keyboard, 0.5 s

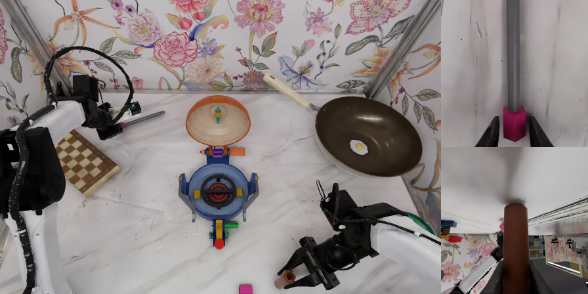R 154 623 96, -74 60 -30, 37 0 -93, 25. L -332 675 562, 11 87 49, 42 40 -81, 33. Camera 696, 1 81 58, 100 -1 0

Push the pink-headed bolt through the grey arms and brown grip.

R> x25 L> x1
